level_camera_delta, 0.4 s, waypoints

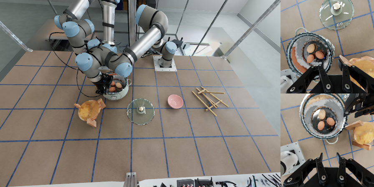R -359 599 528, -3 99 -10, -23 -10 -97, 56. L -221 639 392, 9 99 9, -23 10 -97, 55. Camera 807, 5 86 50, 100 -6 0

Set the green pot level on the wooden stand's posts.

R651515569500499500499 L500508496500499500499
